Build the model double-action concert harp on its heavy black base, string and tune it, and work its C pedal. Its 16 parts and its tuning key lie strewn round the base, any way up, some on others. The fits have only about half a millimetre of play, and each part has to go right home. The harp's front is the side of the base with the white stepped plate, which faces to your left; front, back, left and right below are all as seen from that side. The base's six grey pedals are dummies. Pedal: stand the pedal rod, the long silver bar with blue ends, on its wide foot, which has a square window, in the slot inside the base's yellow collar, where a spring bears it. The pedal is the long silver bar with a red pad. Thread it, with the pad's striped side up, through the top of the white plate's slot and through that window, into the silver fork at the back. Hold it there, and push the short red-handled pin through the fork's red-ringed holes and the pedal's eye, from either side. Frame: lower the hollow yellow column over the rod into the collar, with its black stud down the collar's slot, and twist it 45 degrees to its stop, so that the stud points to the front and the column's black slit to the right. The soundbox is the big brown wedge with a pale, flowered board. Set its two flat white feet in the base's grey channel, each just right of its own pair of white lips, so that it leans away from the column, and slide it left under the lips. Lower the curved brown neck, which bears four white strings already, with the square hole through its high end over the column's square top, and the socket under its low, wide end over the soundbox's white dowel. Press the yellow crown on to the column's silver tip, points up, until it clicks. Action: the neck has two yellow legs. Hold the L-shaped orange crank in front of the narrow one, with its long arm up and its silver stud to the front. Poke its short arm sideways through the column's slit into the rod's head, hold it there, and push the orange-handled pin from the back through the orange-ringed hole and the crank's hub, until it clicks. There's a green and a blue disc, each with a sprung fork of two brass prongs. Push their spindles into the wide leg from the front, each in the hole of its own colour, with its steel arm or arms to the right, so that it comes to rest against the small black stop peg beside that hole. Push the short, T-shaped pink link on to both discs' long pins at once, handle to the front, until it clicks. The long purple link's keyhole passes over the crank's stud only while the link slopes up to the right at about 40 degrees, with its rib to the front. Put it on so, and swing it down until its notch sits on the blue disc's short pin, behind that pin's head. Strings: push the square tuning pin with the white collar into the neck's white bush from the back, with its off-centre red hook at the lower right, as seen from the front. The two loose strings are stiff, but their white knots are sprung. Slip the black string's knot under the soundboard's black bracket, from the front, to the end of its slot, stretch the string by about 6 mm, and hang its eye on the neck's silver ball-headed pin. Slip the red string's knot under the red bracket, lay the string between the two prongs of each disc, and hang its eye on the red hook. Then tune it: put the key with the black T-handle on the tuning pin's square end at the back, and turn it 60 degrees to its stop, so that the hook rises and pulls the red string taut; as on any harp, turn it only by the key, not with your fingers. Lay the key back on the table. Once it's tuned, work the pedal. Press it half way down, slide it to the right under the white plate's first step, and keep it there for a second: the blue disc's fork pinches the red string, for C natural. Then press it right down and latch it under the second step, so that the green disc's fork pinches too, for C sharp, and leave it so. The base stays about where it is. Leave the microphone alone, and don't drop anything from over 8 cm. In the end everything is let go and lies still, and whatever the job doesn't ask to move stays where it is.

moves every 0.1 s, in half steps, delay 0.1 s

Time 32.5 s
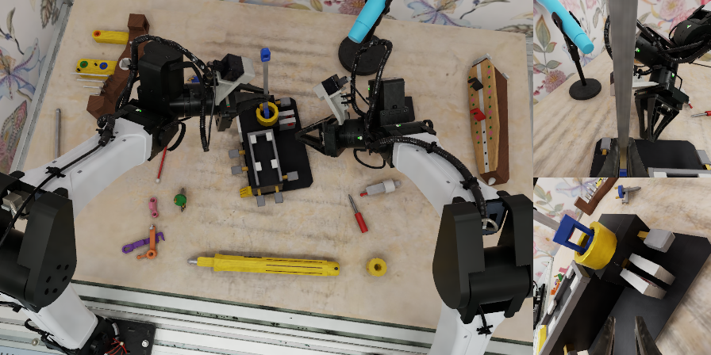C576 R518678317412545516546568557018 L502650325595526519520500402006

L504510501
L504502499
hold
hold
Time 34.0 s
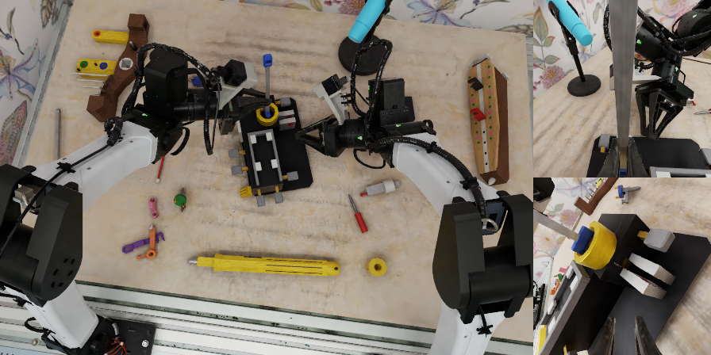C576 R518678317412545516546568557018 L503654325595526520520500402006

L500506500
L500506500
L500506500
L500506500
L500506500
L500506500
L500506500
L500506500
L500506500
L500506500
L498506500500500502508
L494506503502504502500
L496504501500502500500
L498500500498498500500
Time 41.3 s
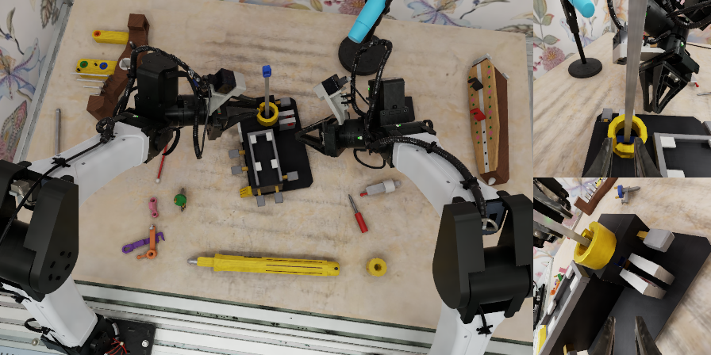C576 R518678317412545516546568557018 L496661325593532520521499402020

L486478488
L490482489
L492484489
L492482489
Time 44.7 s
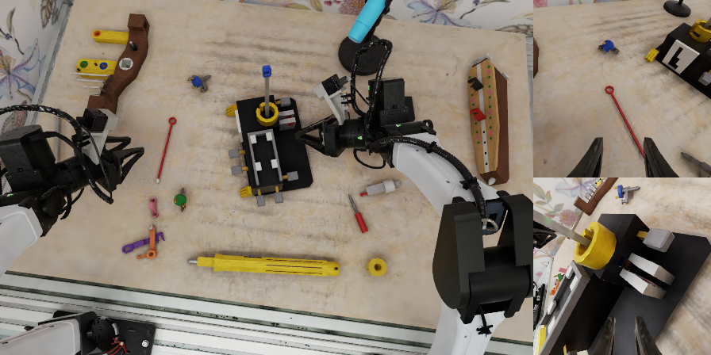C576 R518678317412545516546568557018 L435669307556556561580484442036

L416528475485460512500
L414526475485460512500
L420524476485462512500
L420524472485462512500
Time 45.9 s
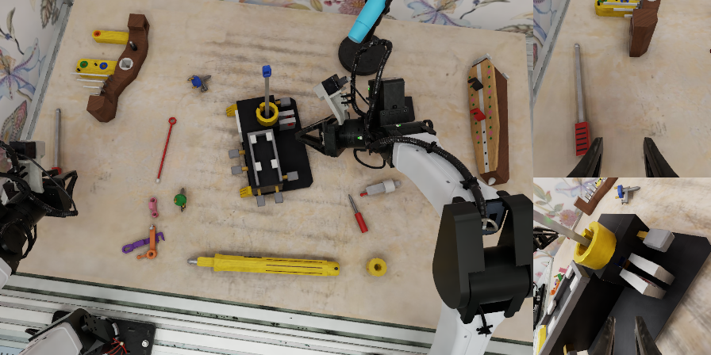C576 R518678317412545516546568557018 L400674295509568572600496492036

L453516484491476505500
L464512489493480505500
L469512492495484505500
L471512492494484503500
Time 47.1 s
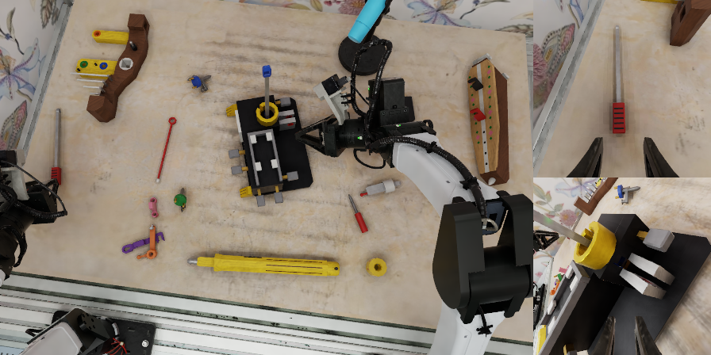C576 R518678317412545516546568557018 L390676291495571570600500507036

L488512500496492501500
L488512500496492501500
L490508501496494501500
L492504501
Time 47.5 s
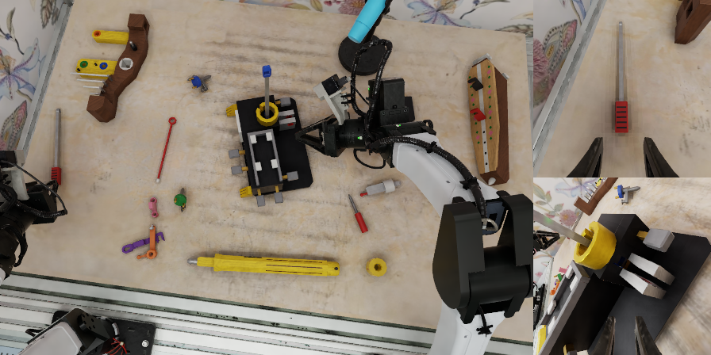C576 R518678317412545516546568557018 L389678290494572569600500509036

L494500503
L497496504
L499496504
L499494504
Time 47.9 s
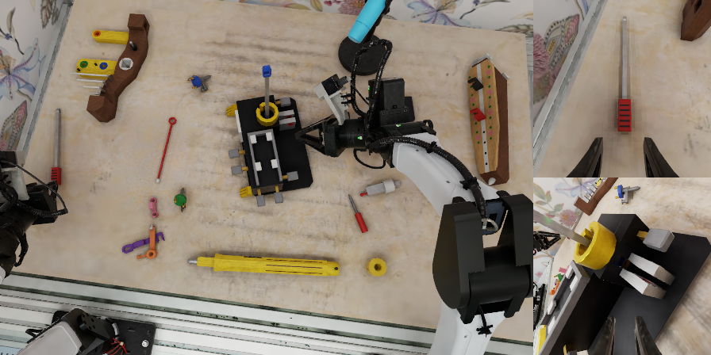C576 R518678317412545516546568557018 L389679290493573568599500511036

L499494504
L501496504
L501496504
L500496502
L498496502
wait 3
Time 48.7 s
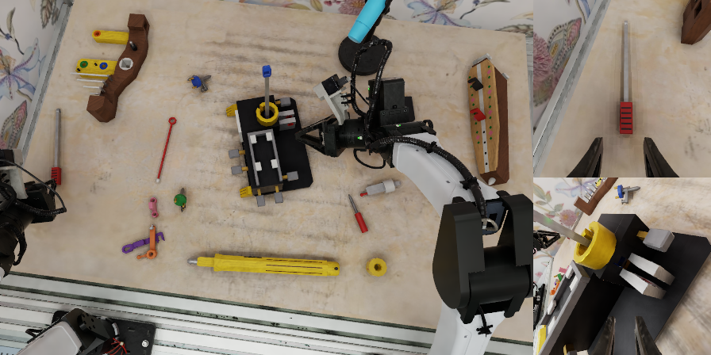C576 R518678317412545516546568557018 L388678291492572568599500511036

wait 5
L505510509
L509518519
L503522526
L500518528
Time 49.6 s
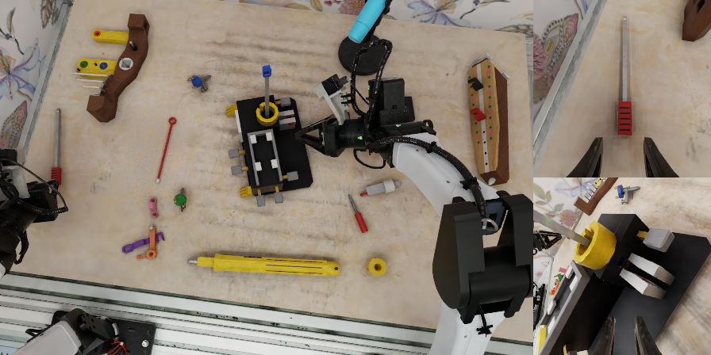C576 R518678317412545516546568557018 L389680291494574567599499510036

L492510529504498503500
L490506530505498505500
L490506530507498505500
L494508527504496503500
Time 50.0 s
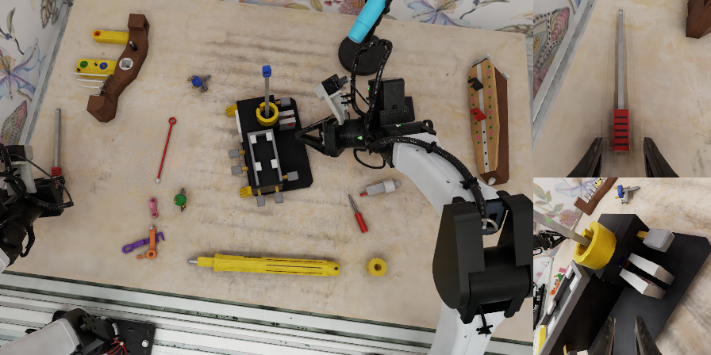C576 R518678317412545516546568557018 L389684295495574567600499509036

L494504519504496503500
L494502519504496503500
L492502519504496503500
L494504517
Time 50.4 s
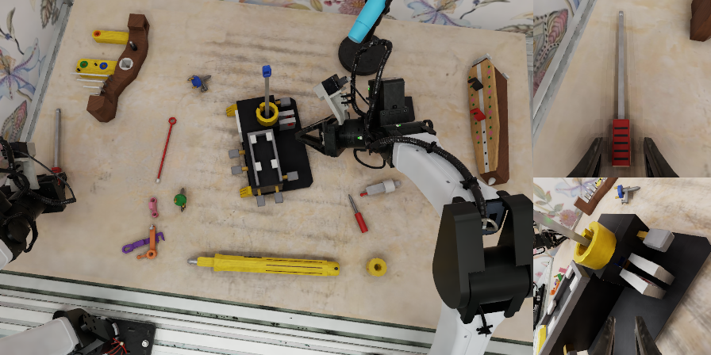C576 R518678317412545516546568557018 L389685297494574568599499510036

L494506517
L494506519
L496504517
L498502512
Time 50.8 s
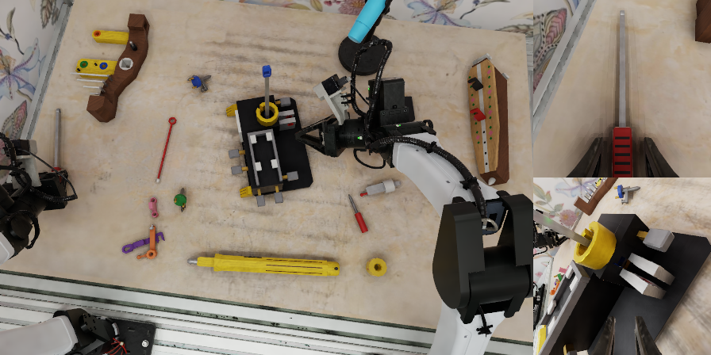C576 R518678317412545516546568557018 L388687298494573568599499510036

L497498506
L497500506
L499500504
L499500504
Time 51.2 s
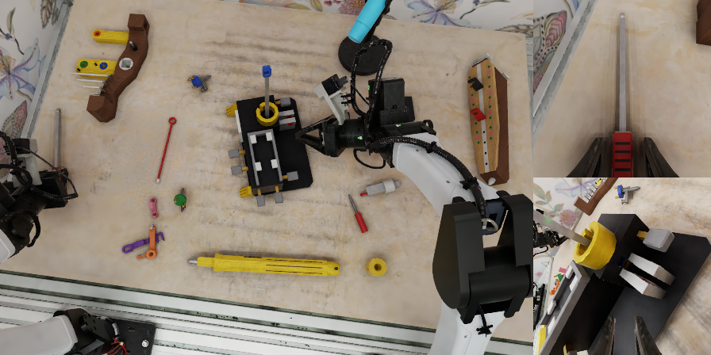C576 R518678317412545516546568557018 L388687299494573568599499510036

L499498504
hold
hold
hold
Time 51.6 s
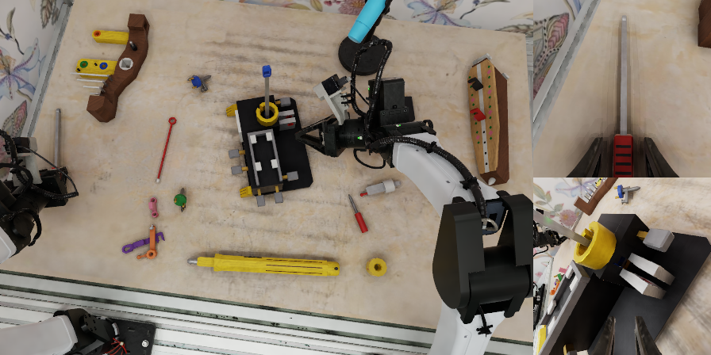C576 R518678317412545516546568557018 L388687300492573568599500511036

hold
hold
L502502500500502500464
L500502500500502500464
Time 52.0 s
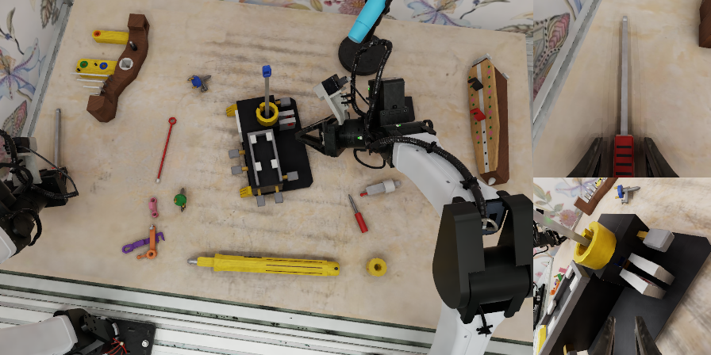C576 R518678317412545516546568557018 L388687300492573568599500512026

L502500500500502500485
L502500500500502500485
L502500500500502500485
L502500500
L502502498
L502500500
L502500498
R510496487499506492500 L502484498
R523490473500510484500 L502468498
R540486450498516472500 L502456498
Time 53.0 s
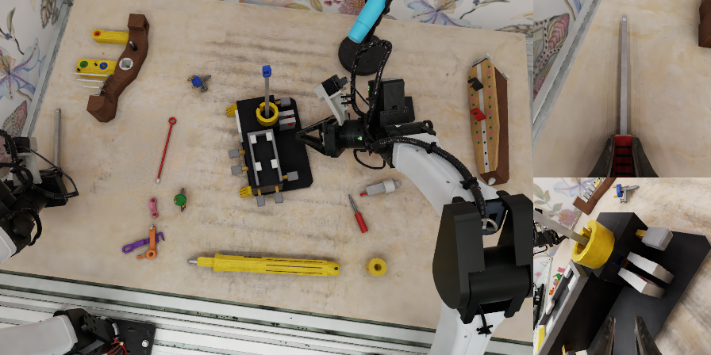C576 R519680316413547516547568556018 L388687300492573568599500511015

R551466443501520466500 L500448500
R545460458506516471500 L500458500
R549470455506516471517 L503478496
R553488447502518467517 L503490494
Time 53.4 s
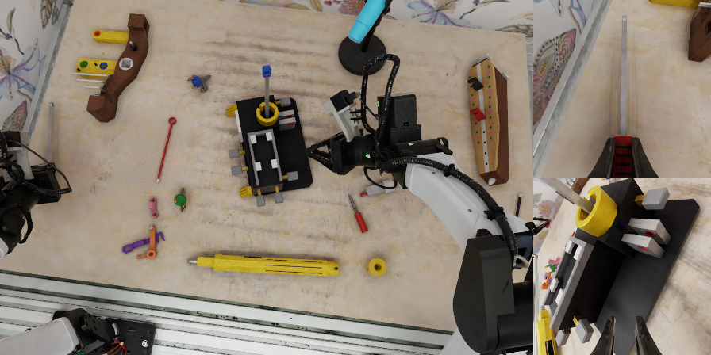C576 R524676308422558522560561551021 L387681300492572569599500511015

R554500436498518468510 L503492496
R556492436501518464500 L502488498
R558486436507518461500 L500486500
R553490441505514465500 L498486502
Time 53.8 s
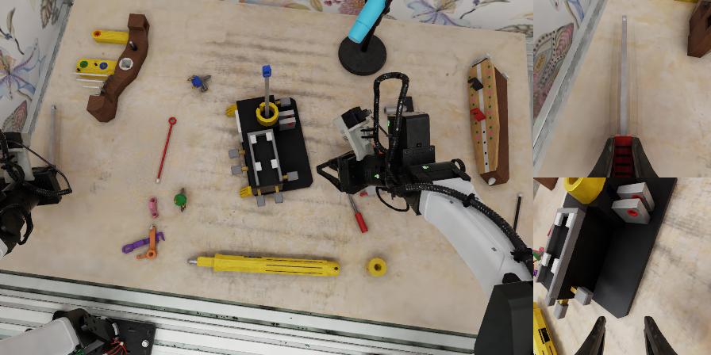C576 R532676298434570527573551545034 L388681299493573567599499511015

R554492438507514463500 L498490502
R556498436509514460500 L498494502
R548502437507512465500
R546498435511510462500
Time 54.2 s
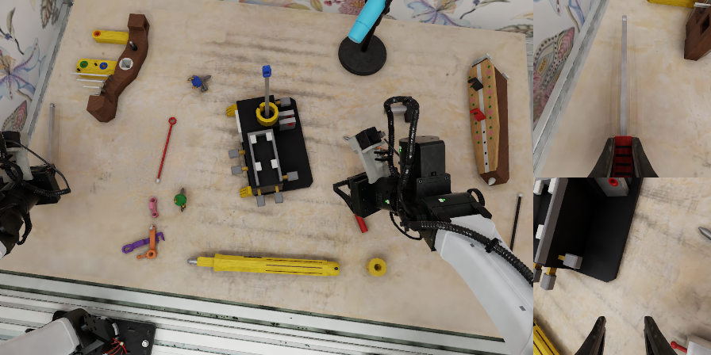C576 R540675288449579534584537540034 L388680300493573568599500511015

R548498437515508460500
R543500442511506464500
R542500448512506466500
R539502457510506470500
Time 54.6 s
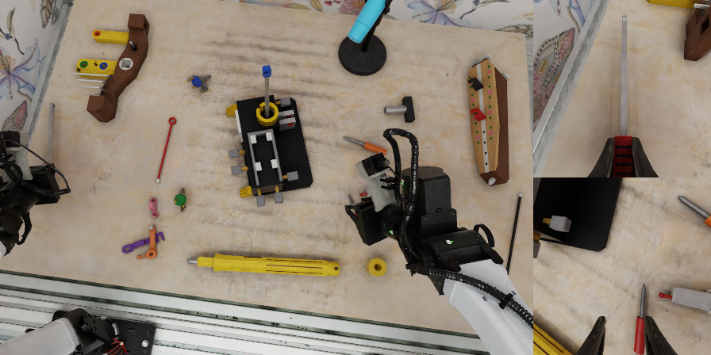C576 R546674279464584541590520538034 L388679300493573568599500511015

R536506455508506473500
R531504462507504477500
R523502473506502483500
R519506477504502485500
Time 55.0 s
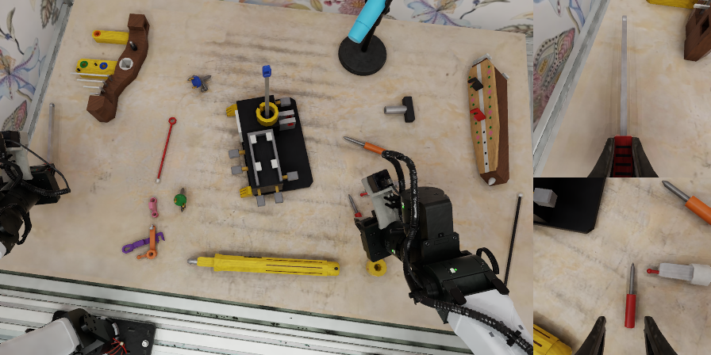C576 R550674273474586545593509537034 L388679300493573568599500511015

R517508480502502488500
R515510478503502490500
R515508480503502490500
R513506480503500492500
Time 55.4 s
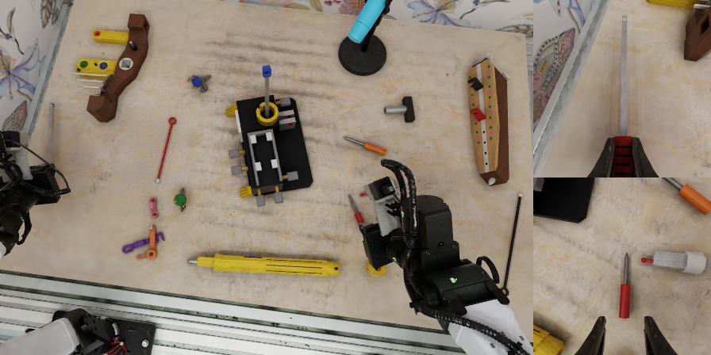C576 R552676270479587545594504535034 L388679300493573568599500511016

R512506484505500491500
R510504487503500492500
R507502491503500494500
R503498496503500496500
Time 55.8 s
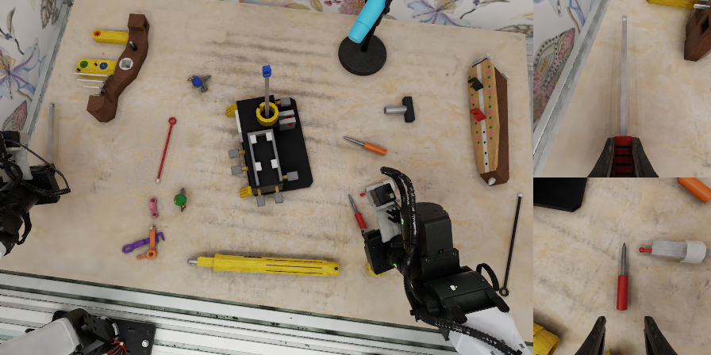C576 R553677268481587545594502535034 L388679300493573568599500511016

R503498496
R501498496
R501496496
R501498496
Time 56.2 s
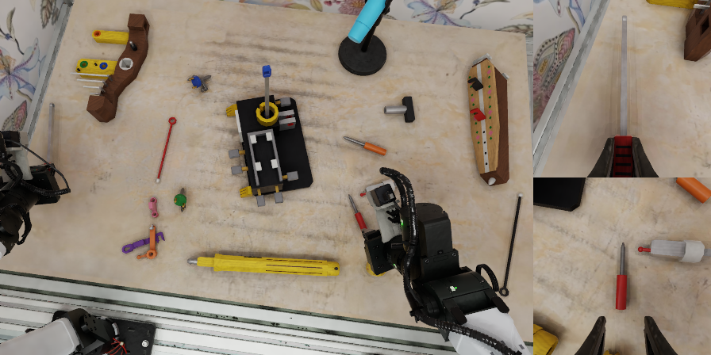C576 R554677268482587546594501535034 L388679300493573568599500511016

hold
hold
hold
hold
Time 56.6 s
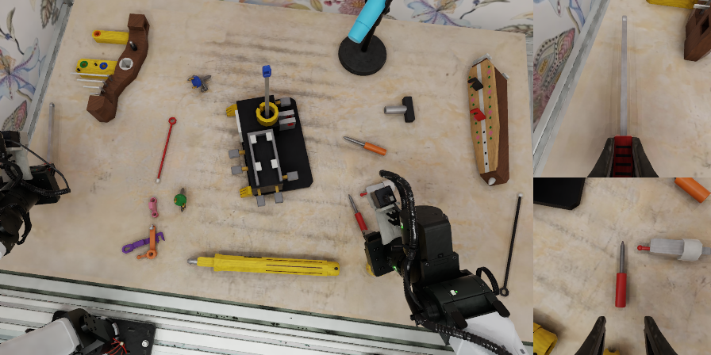C576 R554677267483587546594500535034 L388679300493573568599500511016

hold
R495506507496500499500
R489514511492502497500
R488520516487504496500
R487514522490508497500
R491510525494508499500
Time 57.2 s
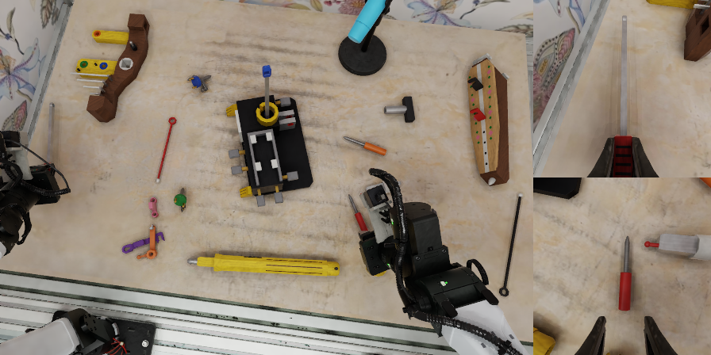C576 R553680267485590542593499536034 L388679300493573568599500511016

R493514523496508501500
R495518523498506500500
R495516523502506502500
R495506523504504503500
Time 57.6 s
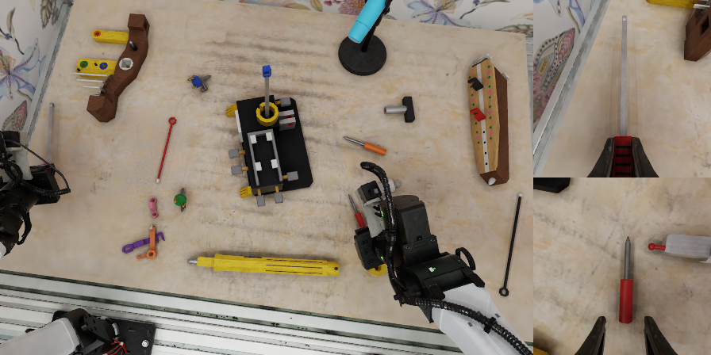C576 R552684269487591538594499535034 L388679300493573568599500511016

R495506521504504503500
R494512517
R496516515
R496518513
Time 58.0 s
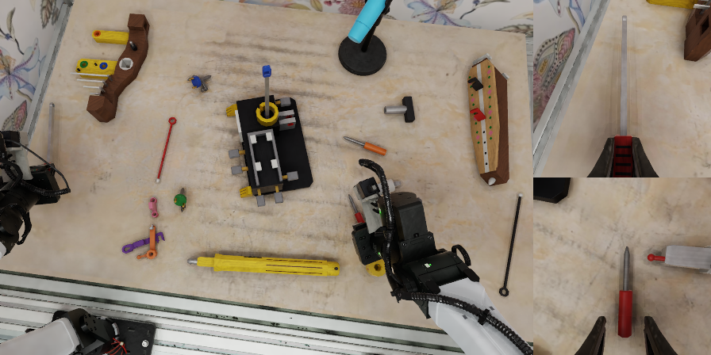C576 R551685271486590540594499534034 L388679300493573568599500511016

R496518513
R497516510
R499512506
R499508504
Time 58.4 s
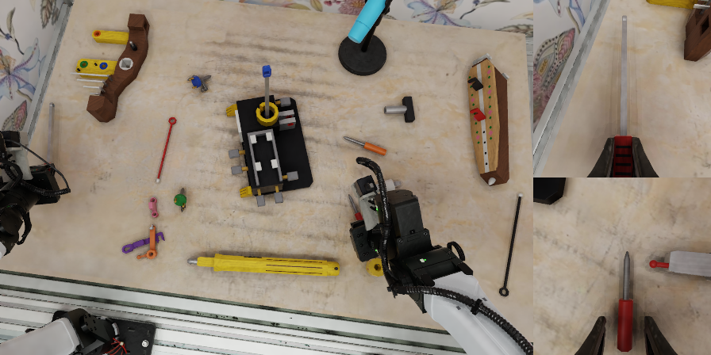C576 R551687273486590541594499534034 L388679300493573568599500511016

R500508502
R500508500
R500508500
R500508498
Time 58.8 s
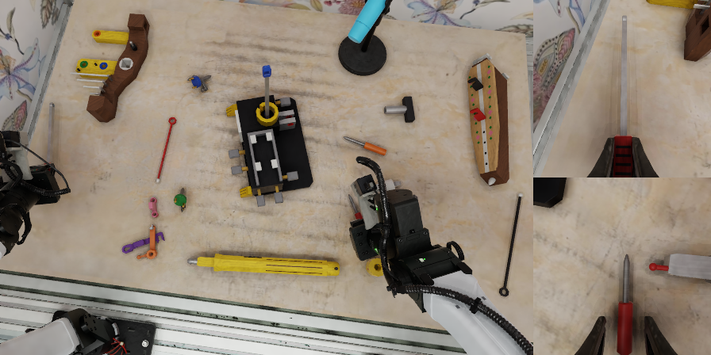C576 R551687273486590541594499534034 L388679300493573568599500511016

R500504500
hold
hold
hold
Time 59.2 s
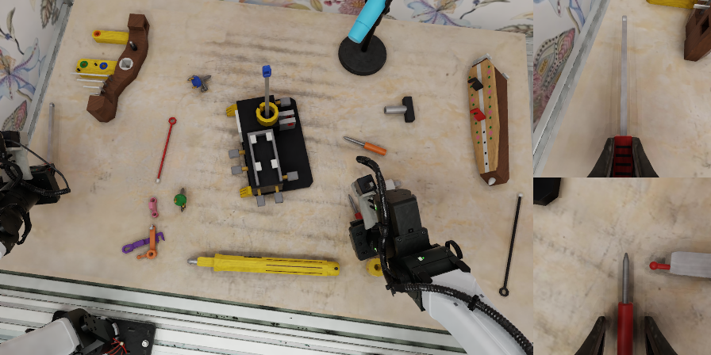C576 R551688273486590540595500533034 L388679300493573568599500511016

R500500500500500500466
R500500500500500500466
R500500500500500500486
R500500500500500500489
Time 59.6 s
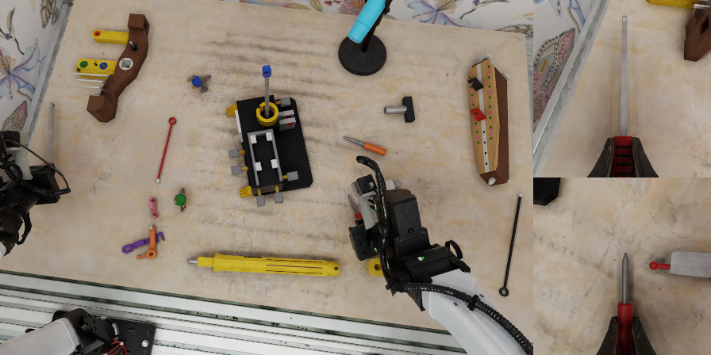C576 R551688273486591540595500533012 L388679300493573568599500511016

R500500500500500500489
R500500500500500500489
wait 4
R500478500 L507478509498508498490
R500456500 L515456520497518494490
R493444509501502504490 L526434531497530494490
R485436520503504510490 L540432529495540493490
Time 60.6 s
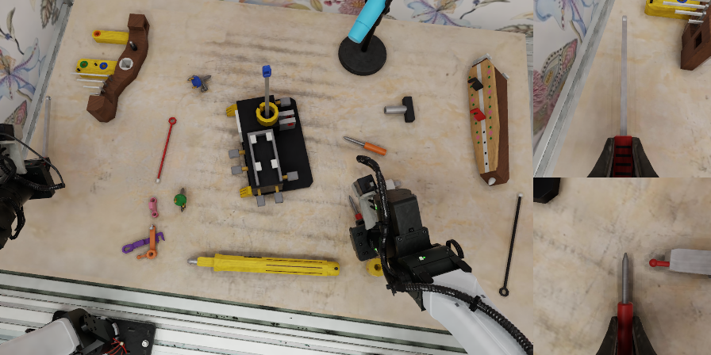C576 R551686273487591539595500532012 L387674303494571570600501508016

R485448520504502512490 L548462512489538491490
R475464527501508522490 L561476506485544492490
R467472537500512532490 L571482507481550492490
R462474549501516540490 L577486514479554493490
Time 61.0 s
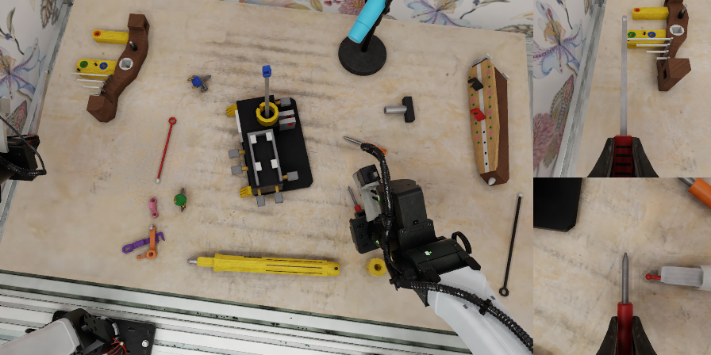C576 R548680276483590541595505530012 L390661310505570571600502490016

R459478554502518542490 L579496516475556493490
R459476556502516544490 L582518507471556494490
R455472558504514546490 L583532501469556494490
R456468564506512546490 L582538495469556496490
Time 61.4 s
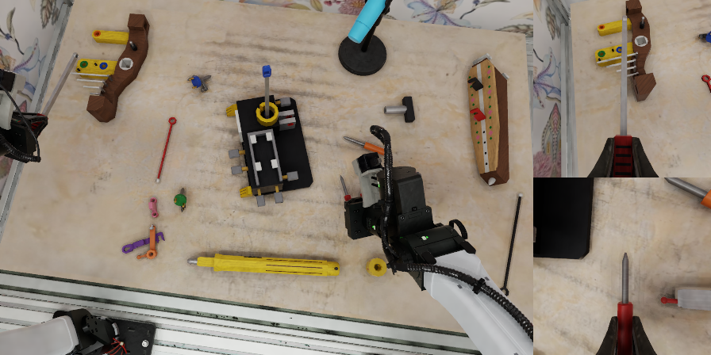C576 R543681282471587541595522521012 L398655317520574564594504465016

R454468565506510548490 L580540491469556498490
R450468567505508550490 L577540488472558500490
R449466569503506552490 L577542486474560499490
R443462572501504554490 L576544482477560497490
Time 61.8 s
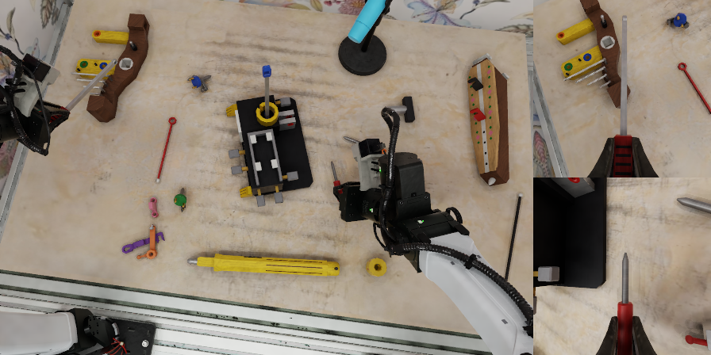C576 R537680289457580542590541514012 L407657320532580551581504442016

R439460573499502557490 L578546478479560495490
R437458569498500559490 L575544474483562492490
R438458563496498559490 L575540474485562492490
R438458553495494555490 L575540472489562489490
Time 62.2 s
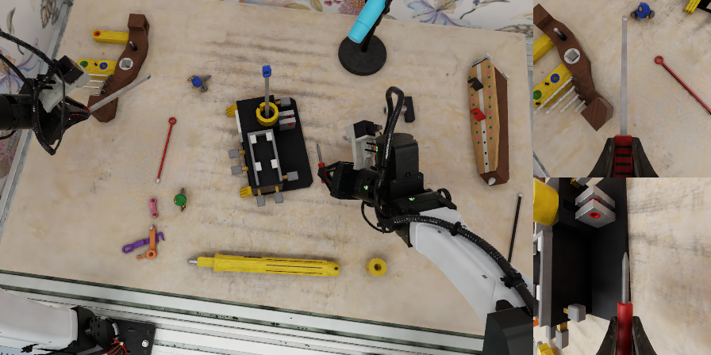C576 R529680298440569541578563509012 L415660322542583537562504421016

R438458547497490553490 L577538472492562487490
R444474534503490540490 L583540469494560483490
R451492523506490527490 L587540470495560480490
R463502513508494517490 L595542469493554479490
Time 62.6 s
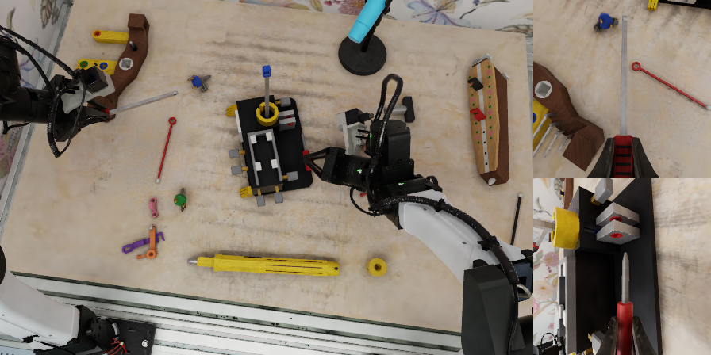C576 R522679304426556537563578506012 L423664323551582526537507407016

R469504508510494511490 L593540470491548479490
R479500507509494509490 L582534467487536480490
R489498506507496507490 L570528468485524482490
R492496503505496505490 L561522472484514484490
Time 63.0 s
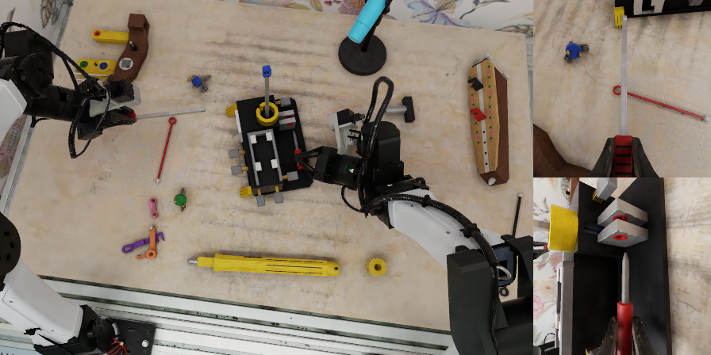C576 R518681306424553538559580508012 L434668322559579516515509402016

R494494501504496503490 L555520473482508486490
R496494499503496504490 L549524475480504488490
R496494499503496504490 L541524474480502488490
R496494499503496504490 L535526473478500489490
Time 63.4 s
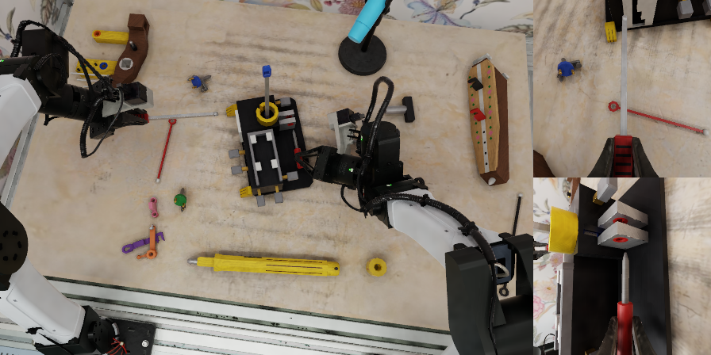C576 R518681306423552538559581509012 L441668323560578514510510401016

R496496499 L533526473478500489490
L537528471476500489490
L538528471476500489490
L534528469476500489490
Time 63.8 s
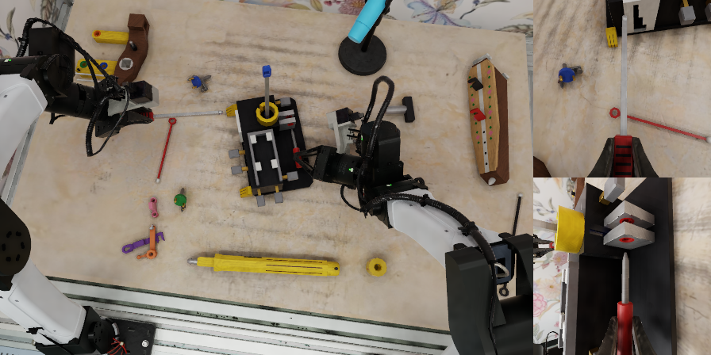C576 R517681306422550538557581510012 L443668323561578514510510401016

L526528470476498489490
L520528469477498491490
L520530467477498491490
L520530467477500491490
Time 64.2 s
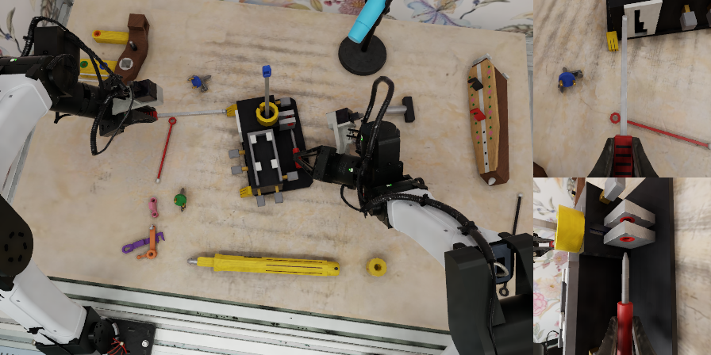C576 R517681306422550537557581510012 L444668324561578514511510401016

L520530465477500491490
L516526470481500490490
L511516474485500494490
L504504485492500497490
